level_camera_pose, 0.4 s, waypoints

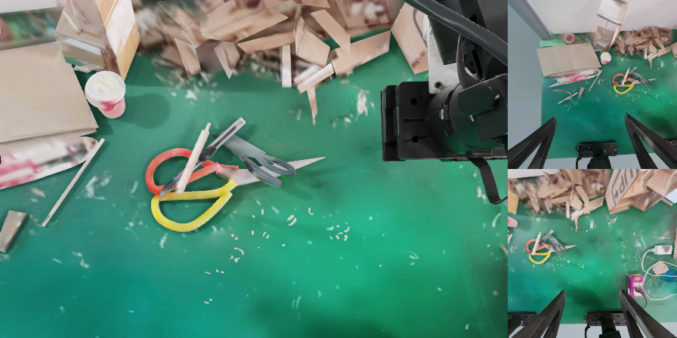R 166 548 255, -2 94 34, 100 0 4, 70. L -268 489 198, -2 87 49, 100 -1 7, 92. Camera 803, 0 93 37, 100 0 0
R542637314498594534600500504070 L433622300498587549600499507092

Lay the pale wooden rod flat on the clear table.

R514658320505598519598499481055
